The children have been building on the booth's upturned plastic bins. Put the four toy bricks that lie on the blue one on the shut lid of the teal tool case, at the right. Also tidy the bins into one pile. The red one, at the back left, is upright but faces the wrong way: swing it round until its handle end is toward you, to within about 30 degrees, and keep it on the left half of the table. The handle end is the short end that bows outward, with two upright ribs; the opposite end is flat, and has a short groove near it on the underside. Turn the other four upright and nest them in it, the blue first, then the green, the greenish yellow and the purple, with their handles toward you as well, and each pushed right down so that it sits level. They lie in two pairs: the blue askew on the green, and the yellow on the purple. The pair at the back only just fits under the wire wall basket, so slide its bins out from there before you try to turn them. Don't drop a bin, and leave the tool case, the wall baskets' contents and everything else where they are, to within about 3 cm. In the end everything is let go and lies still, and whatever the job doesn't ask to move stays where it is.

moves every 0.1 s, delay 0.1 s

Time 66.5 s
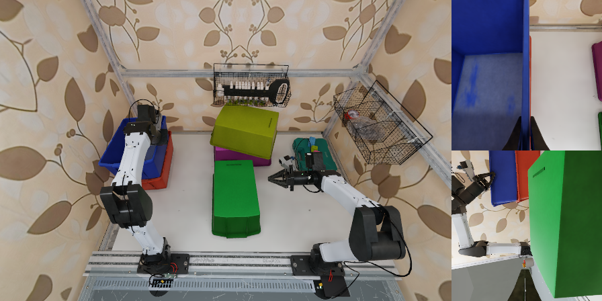C550 R542668355403522511522598496000 L424655401491580560600508505009

L493471510510502506492
L493472510510501506492
L493474510510501505492
L494481508508500504492
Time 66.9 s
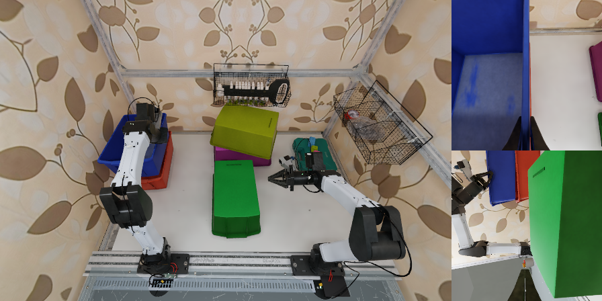C550 R542668355403522511522598496000 L424653402491578562600509503009

L494487505506499503492
L496491502504499502492
L497492500503499502492
L499493499
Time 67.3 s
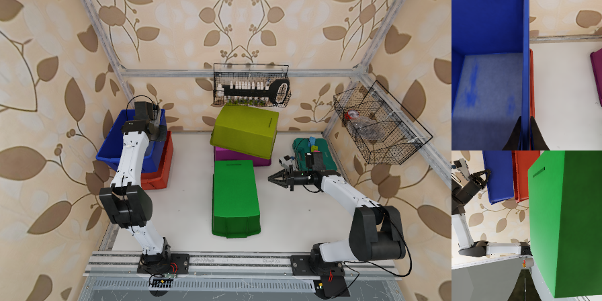C550 R542668355403522511522598496000 L423650404489575566599512502009

L500495498
L500495498
L501496498
L501497498
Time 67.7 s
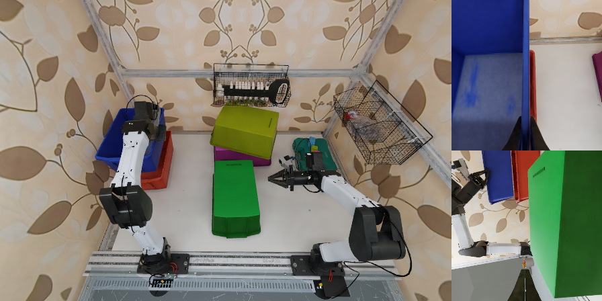C550 R542668355403522511522598496000 L422649404488574567599513503009

L501498499
L501501499
L501502500
L501503500
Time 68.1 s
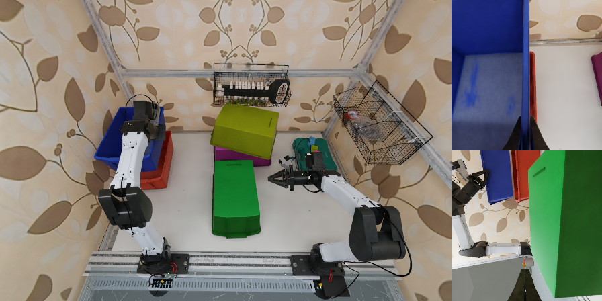C550 R542668355403522511521598496000 L422647404488573567599513504009

L501503500
L501503500
L501502500
L501503500
L501503500
L500502500
L501509500499499498492
L502515499499499497492
L502523499499499497492
L502526498499499497492
L502525500501499497492
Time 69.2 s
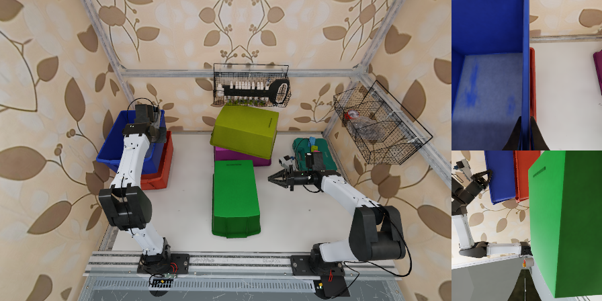C550 R542668355403522511521598496000 L422653403488574566599513504009

L502524502502499498492
L503527504503499498492
L502532506504500498492
L501537507504499498492
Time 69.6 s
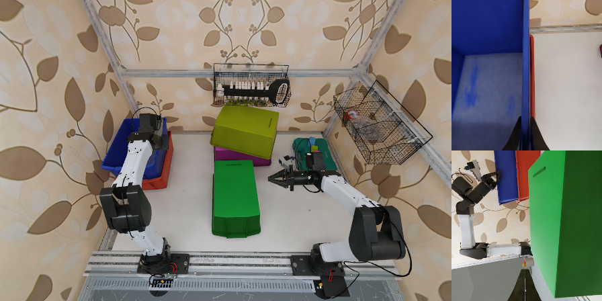C550 R542668355403522511521598496000 L422664403488575565599512504009

L501539507503499498492
L502534506503499498492
L501529505502499498492
L501525505
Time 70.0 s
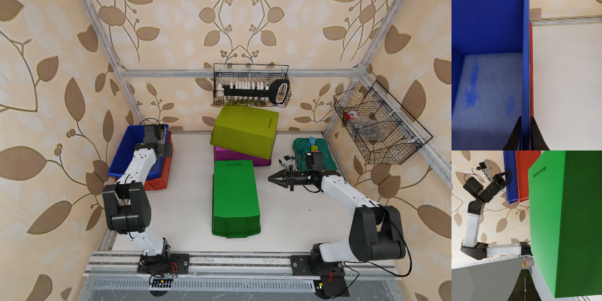C550 R542668355403522511521598496000 L422676403488574566599512504009

L501524504
L501519504
L501515503
L501512503
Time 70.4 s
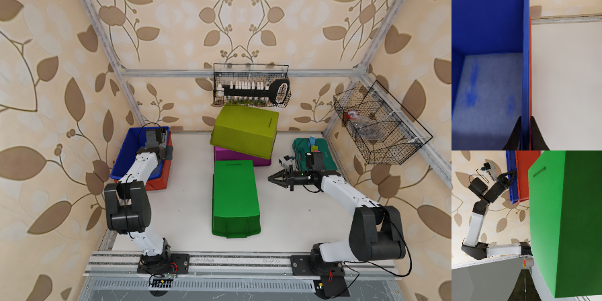C550 R542668355403522511521598496000 L422680403488573567599512505009

L501512502
L500513501
L500513501
L501513501
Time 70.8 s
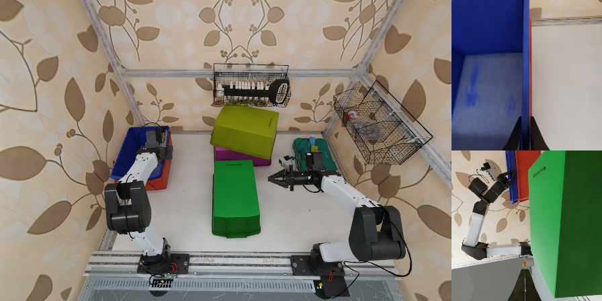C550 R542668355403522511521598496000 L422680404488572568599512505009

L501512501
L501509500
L501505499
L501502499
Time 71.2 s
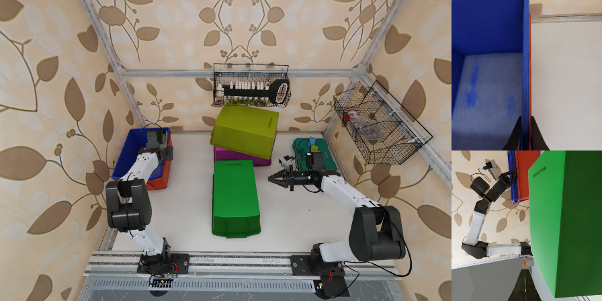C550 R542668355403522511521598496000 L422682404488573567599511506009

L501502499
L501502499
L501502499
L501502499
L501502499
L501502499
L501502499
L501502499
L501502499
R502510502511498498500 L500502499499501500534
R505520503522496497500 L500502499499501500534
R508538505539493493500 L502489494502501500524
R510552504552491490500 L503479488502501500500
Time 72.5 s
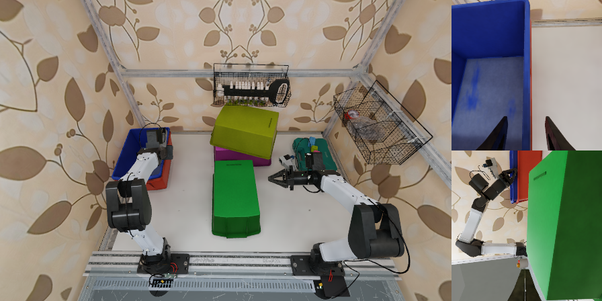C550 R543671356403522512523597508000 L422681405488571569599511506041

R508559504563488487500 L505457480507502499500
R500500500500500500500 L500500500500500500500
R500500500500500500500 L500500500500500500500
R500492500496501501500 L500518501495500499500
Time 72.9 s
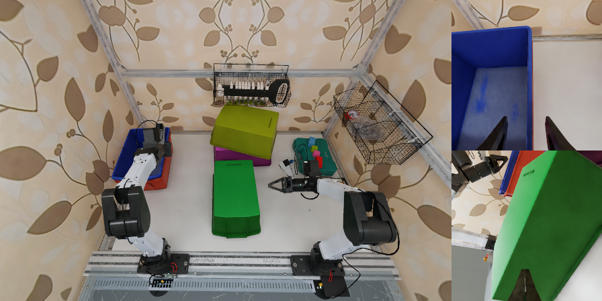C550 R545683357404523512526589537000 L422672406487565575599512507041

R500501497 L500513495495500499500
R499502495 L501506494496500499500
R499502495 L502506494496500500500
R501511496509498498500 L503492489496500499460
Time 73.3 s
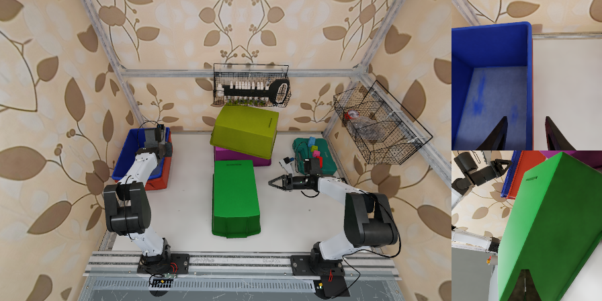C550 R545681358404523513526589537000 L422675407487566574599512507041

R502520497520496496500 L503478484496500499460
R503536499536493492500 L521471466494502490481
R503548501548491489500 L539464450493503482493
R499555503558490487500 L557469436492503471493
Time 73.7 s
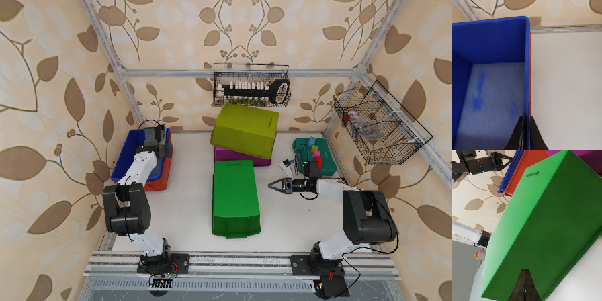C550 R545688357404523513527579555000 L423674402489572569599510505008

R496557504564490485500 L572476431491504464493
R492552506562491485500 L577498429487505458500
R487546507558492485500 L576529426478506455500
R488535508546495488500 L573553427472507452500
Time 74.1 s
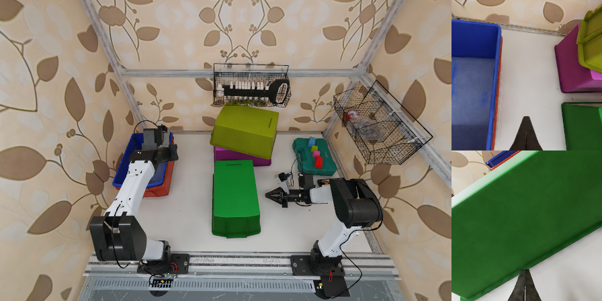C550 R544706355405527515525539589000 L442663386514571569598480500000

R500500500500500500500 L500500500500500500500
R500500500500500500500 L500500500500500500500
R500496499 L495486510505500504500
R497503496 L503502493
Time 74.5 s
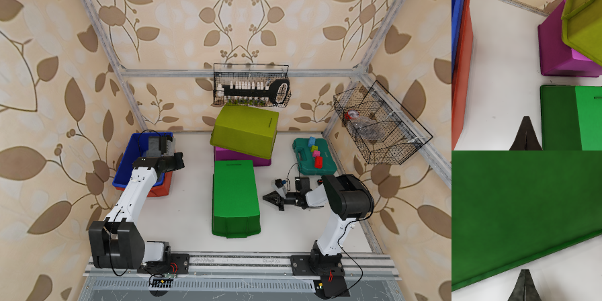C550 R543711355405528517523522595000 L450668380527573563594466500000

R498504494 L502508489496501499500
R498504494 L502508489496501499500
R498504494 L502508490496501499500
R498504494 L502508490496501499500
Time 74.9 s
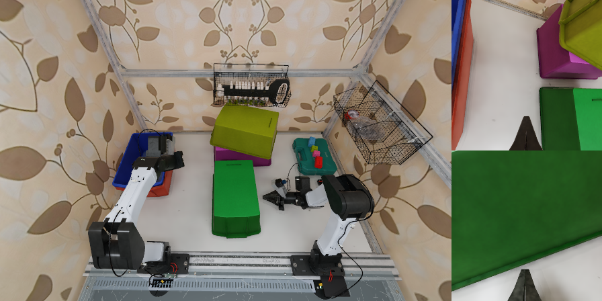C550 R543711355405528517523521595000 L450667380527572564594466500000

R498504495 L502507490497501499500
R499503496 L502504492
R500502498 L502502495
L502500498
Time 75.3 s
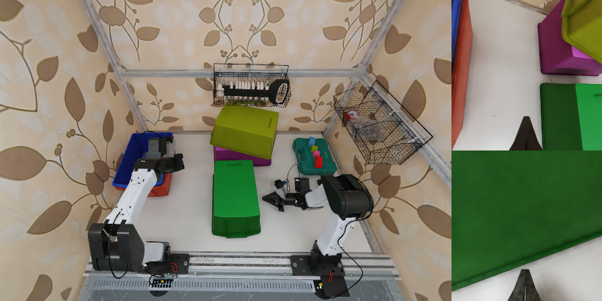C550 R542711354405528516523522595000 L450669378527573562594465500000

hold
hold
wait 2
R499503502503500499500 L509506493498501494500
R498506503507500497500 L518512486496501489500
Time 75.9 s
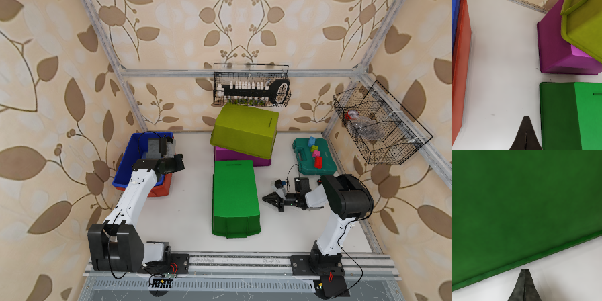C550 R542712354405528516523522595000 L450669378528574561593464500000

R498508505511500496500 L533522474492502480500
R498509507514501495500 L544525468491503473500
R499509509516501495500 L549529465490503467500
R498508510516502494500 L548530465489502463500
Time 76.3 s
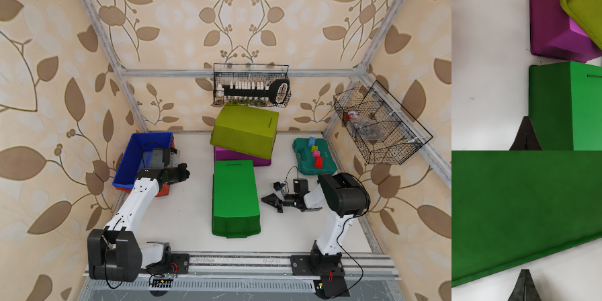C550 R541714354406529516522518596000 L457677369539574554588452502000

R499504509513502495500 L540531471489500462500
R500502509510502496500 L534531476490500462500
R502501508506502497500 L525528484491498465500
R502501507505502498500 L519525490493498467500
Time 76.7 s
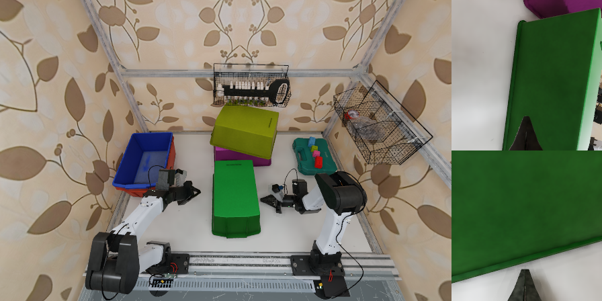C550 R540715354406530519522507597000 L470695353566564541564424515000

R502501506504502498500 L510516500495496473500
R502501506504502498500 L505509505498495479500
R502501504503501498500 L504495510502497486500
R501501503 L503490510505498491500
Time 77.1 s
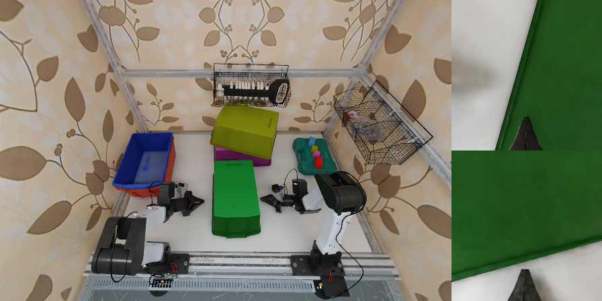C550 R541716355407530521523504597000 L472705349577551538543414528000

L502490509504499495500
L501495505502500497500
L500498503
L500499502
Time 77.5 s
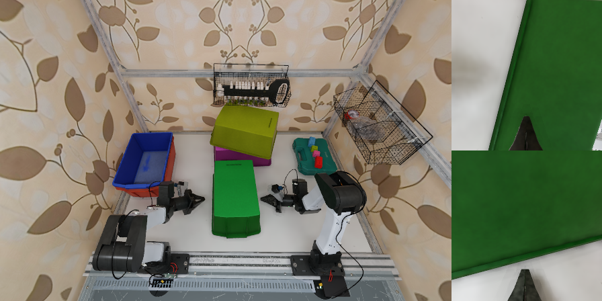C550 R541716356407531521523502597000 L473703351579546540538411526000

L500500502
hold
hold
hold
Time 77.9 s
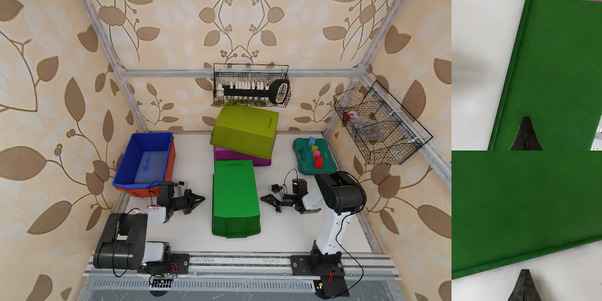C550 R541716356407531521523502597000 L473703351580545540537411526000

hold
hold
R501497502500501501500 L499497510502499501500
R502495506 L499495519505498501500
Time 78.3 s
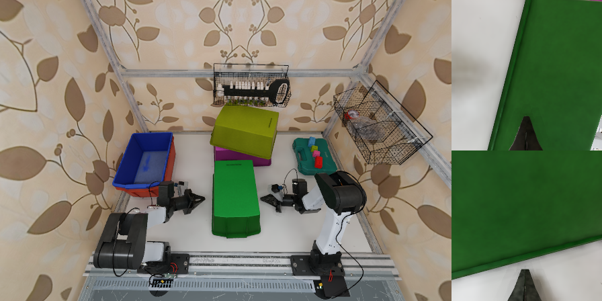C550 R541716356407531521523503597000 L473703351580545540537411526000

R496497505 L503494518505498501500
R489499504 L507493515505498501500
R484500501 L510494510504499501500
R481500500 L512496508503499501500
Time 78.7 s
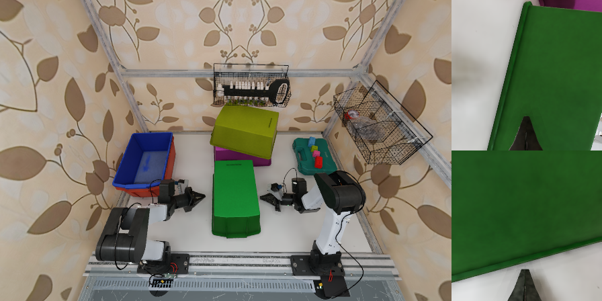C550 R539716357407531521523503597000 L474703354579544542537410525000

R477498502 L512497507502498502500
R474499502 L512497507502498502500
R476499501 L512497507502498502500
R481499501 L512498507502497501500
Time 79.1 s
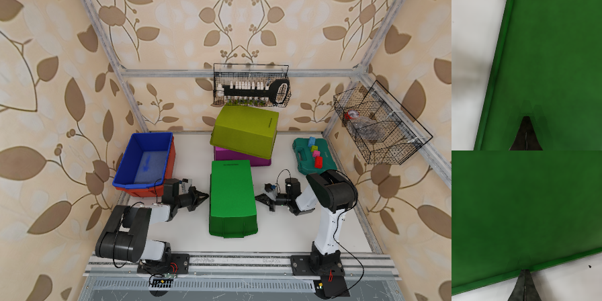C550 R532716357407531521522502597000 L477703355579544542537410524000

R487498500 L511497505
R489499497 L512497500
R489499494 L513497496501505499500
R490500493 L514497494501506498500
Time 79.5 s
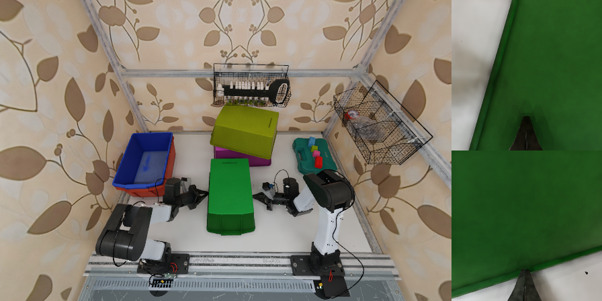C550 R531716359408531525527502596000 L477703358575546548538411525000

R490500492500497501500 L514497493501506498500
R490500492500497501500 L514496493500507498500
R490500492500497501500 L514496492500507498500
R490500492500497501500 L514496492500507498500
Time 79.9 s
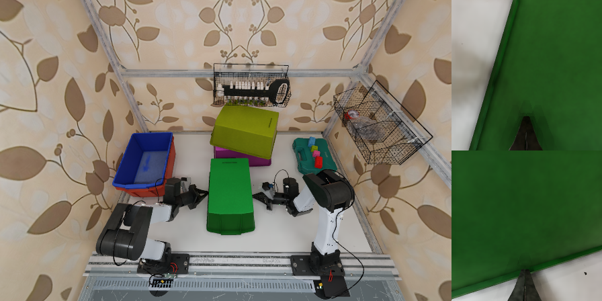C550 R531716359408531525527502596000 L477703359575546549538411525000

R490500491500497501500 L514496492500507498500
R490500491500497501500 L514496491500507498500
R490500491500496501500 L514496491500507498500
R490500491499496501500 L514496491500507498500
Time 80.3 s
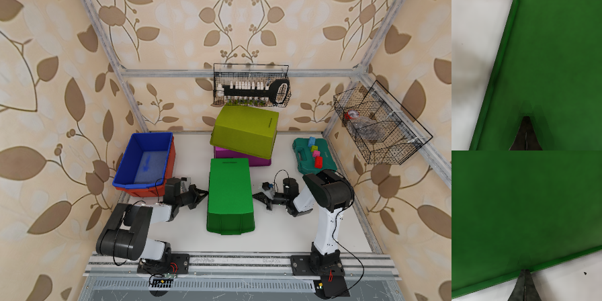C550 R531716360408531526528502596000 L477703359574546549538411525000

R490500491499496501500 L514497492500507498500
R491500489499496501500 L513495489500507498540
R492500486499496501500 L513494487500507498540
R493500483499496501500 L514491484501508497540
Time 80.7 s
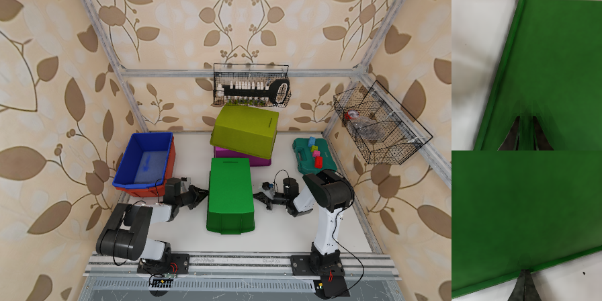C550 R531715360409531526528501596000 L476703359574547549538411526026

R494502480498496501500 L513489483501507497540
R494502480497495501500 L513490484501507497540
R493502481496494501500 L512491486501507498529
R492502482496494501500 L511494488500506498513
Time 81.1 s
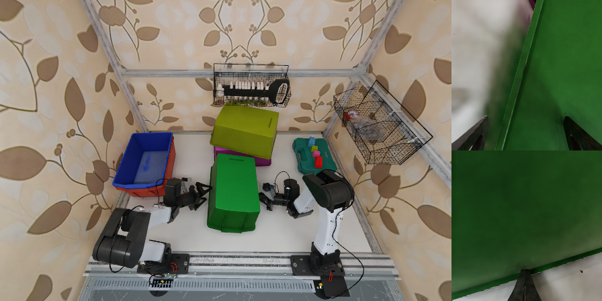C550 R531715359409530529529498596000 L478701357575545548538411525085

R492501482496494501500 L510495489500505499505
R492501482496494502500 L510496491502505496500
R492501482496494502500 L511499492503505493500
R492501483496494501500 L511501493505505491500
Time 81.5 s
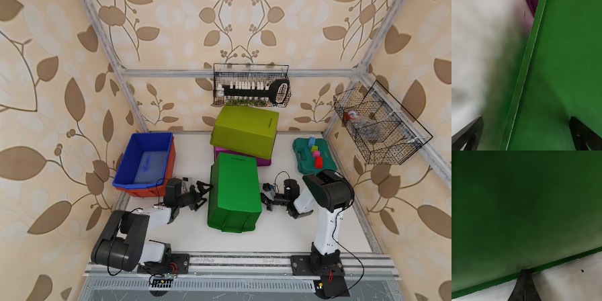C550 R531715359409530528529499596000 L479700357576543548536410524093

R492501484496494501500 L511501493506506490500
R492501484496494501500 L511500493506506489500
R492501484496494501500 L512500493506506489500
R492501484496494501500 L512500493506505489500
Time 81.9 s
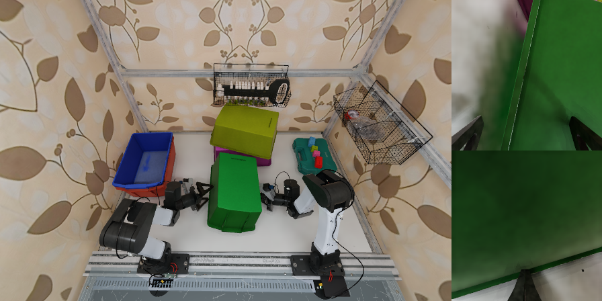C550 R531715359409530529530499596000 L480700357580533550527406519093

R492501484496494501500 L512499493506505490500
R496497484497494502500 L508494491510507492500
R501494484497494503500 L505488490514508495500
R502484484497494506500 L506483489513505497500
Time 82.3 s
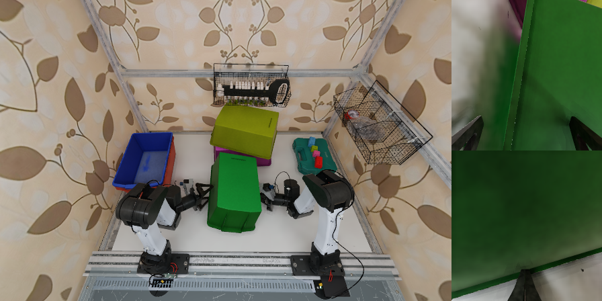C550 R532715359409531528529499596000 L481701358582523552519403513093

R502474486499494509500 L508478490511501497500
R504468491501495510500 L511472495510495496500
R505464495504496511500 L514465498509491494500
R507466497506496511500 L515460501509483492500
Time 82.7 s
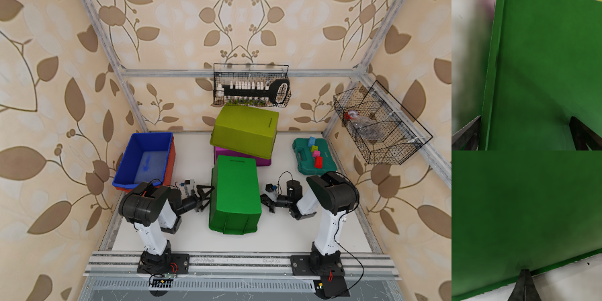C550 R533714356408529526528505596000 L483699356584518552516402508093

R508470498507496510500 L514458505507477491500
R508475499507496508500 L512459508505479489500
R507477500508496506500 L507462513503482488500
R504480500508496504500 L498475516501485491500
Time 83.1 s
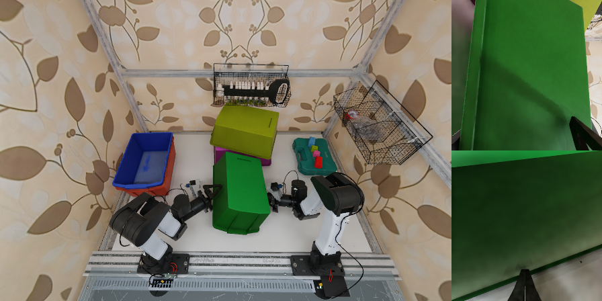C550 R536709355406523525527508596000 L493687352579508560508400502094

R503483500507497503500 L495482515501488493500
R501486501506498502500 L493484513503491495500
R501487501506498502500 L494483511504493495500
R501488502506499502500 L495483510504494496500
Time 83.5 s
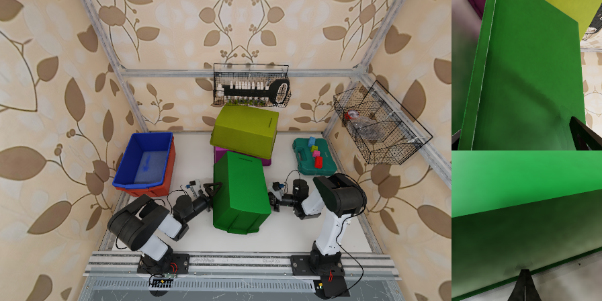C550 R537708355405521524526507596000 L493686354576507565505400505094

R501488502506499502500 L495483510505494496500
R501489502505499502500 L496484508505495496500
R500491502505499502500 L497488505504497497500
R500494502504500501500 L498491503503498498500
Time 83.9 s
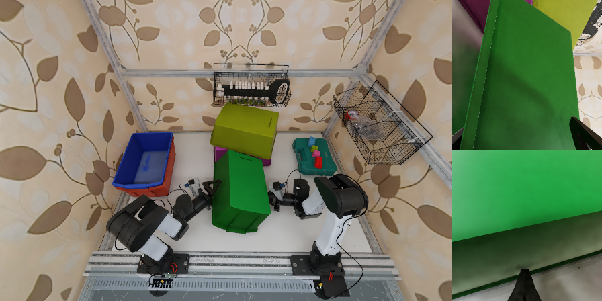C550 R537706355405519523524505597000 L492684356573505568503400504094

R500497501 L499493501
L500495500
L500498499
hold
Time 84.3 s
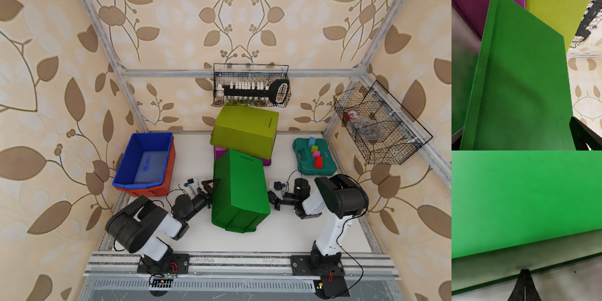C550 R537704355404518523524502597000 L492681356572502570501400501094

hold
L501502499
L501503499
L500502499
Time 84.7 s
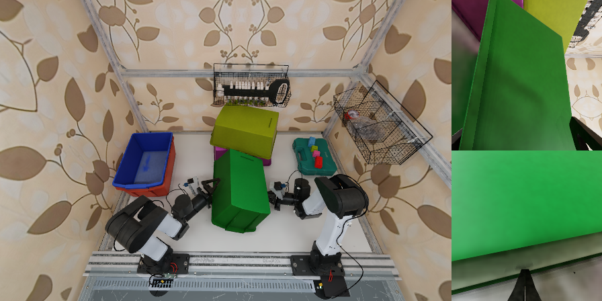C550 R537704355404517523524501597000 L492681356572501570501400501094

L500502500
L500503500
L500503500
L501502499
L502502500499501500460
L504502500499500499460
L507499500500501499460
L508496500500500498460
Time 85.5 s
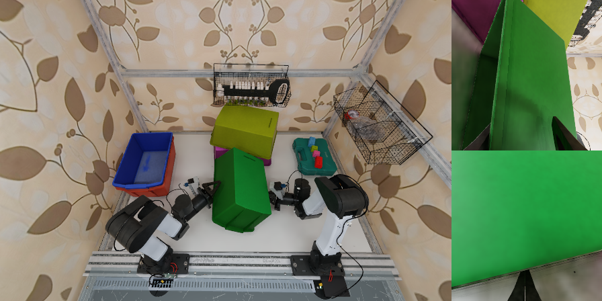C550 R537704355405518524525502597000 L492681356573501569500400502052

L511488502502499497460
R498498497 L511490503500498498469
R509492495 L509509500494497502483
R520483494502497501500 L512518498491497504491
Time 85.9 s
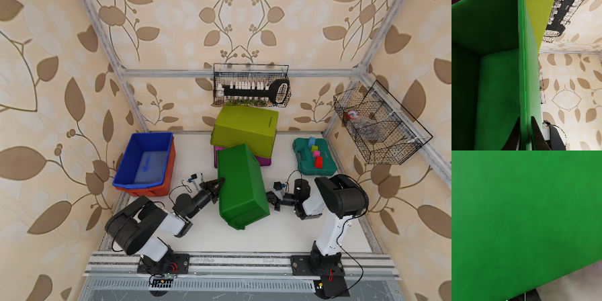C550 R538706355405520525527504596000 L497669356573485567485401494010

R531474491503497502500 L519510496493498503491
R537470487503495502500 L523503495494499502491
R529475484502493503500 L526488490495499515491
R521480483500492503500 L528474485495500527491
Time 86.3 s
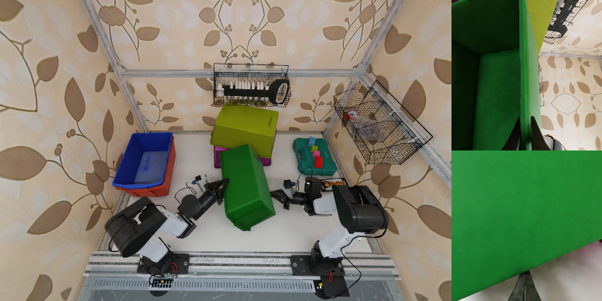C550 R549700356407521530531502595000 L502667355571487569484401498010

R508487483499492505500 L527474484496501542491
R502495485497494504500 L525486487496501553491
R500501488496497503500 L515502494497500560492
R501502493497498502500 L505500492500501561492
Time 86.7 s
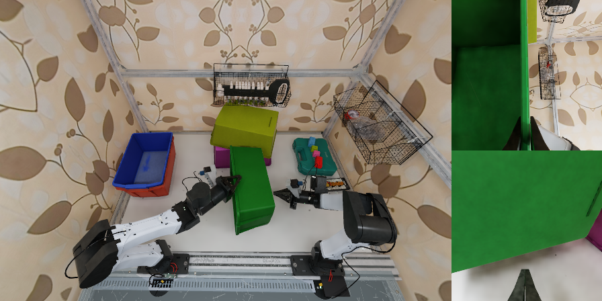C550 R552695352405519524525500597000 L514654349575512565517401499009

R502500497 L492494491505503559492
R502500498 L484489490508505559492
L471487494512506558492
L461484499514506558492
